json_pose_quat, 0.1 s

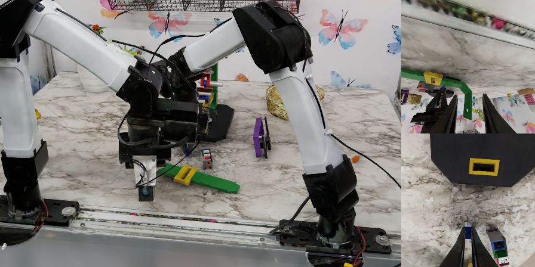R 273 17 22, 24 0 -97, -2 -100 -1, 10. L 109 78 67, 48 13 -87, -24 97 1, 38. Camera -722 -154 617, 87 12 -48, 14 -99 0
{"right": {"position": [0.273, 0.017, 0.022], "rotation": [0.003, -0.992, 0.009, -0.123], "gripper": 0.010}, "left": {"position": [0.109, 0.078, 0.067], "rotation": [0.256, -0.114, 0.959, 0.035], "gripper": 0.038}}

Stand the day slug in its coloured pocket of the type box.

{"right": {"position": [0.273, 0.016, 0.019], "rotation": [-0.002, -0.993, 0.008, -0.122], "gripper": 0.000}}
